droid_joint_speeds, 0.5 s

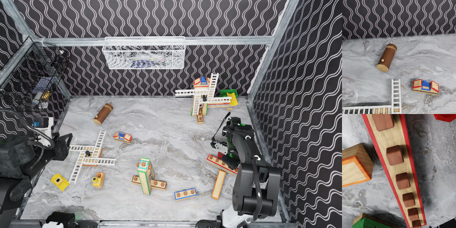R joints -8 91 66 -67 13 -53, 256 -379 95, -9 -21 -97, 72 -69 8, 44. L joints 1 42 62 -45 1 0, 251 280 338, 90 -9 -43, -9 -100 1, 45. Camera -101 -108 914, 62 1 -79, 1 -100 -1

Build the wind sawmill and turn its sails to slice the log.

[0.06, -0.19, -0.13, -0.02, -0.11, 0.71, 0.52, 0.00, 0.00, 0.00, 0.00, 0.00, 0.00, 0.52]
